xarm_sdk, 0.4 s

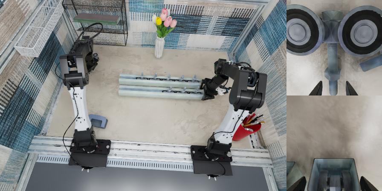R 345 -303 31, -1 25 -97, -100 1 1, 74. L 477 409 26, 8 18 -98, 88 -47 -1, 31. Camera -191 41 877, 51 1 -86, 6 -100 2
right.set_servo_cartesian([345.1, -303.2, 31.3, 179.3, 14.3, -90.5])
right.set_gripper_position(689)
left.set_servo_cartesian([476.9, 408.6, 26.4, -179.4, -11.1, 62.0])
left.set_gripper_position(292)

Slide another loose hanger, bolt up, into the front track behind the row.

right.set_servo_cartesian([343.1, -303.0, 26.0, 179.7, 14.3, -89.8])
right.set_gripper_position(692)
left.set_servo_cartesian([475.9, 409.9, 22.2, -179.7, -11.2, 63.1])
left.set_gripper_position(281)
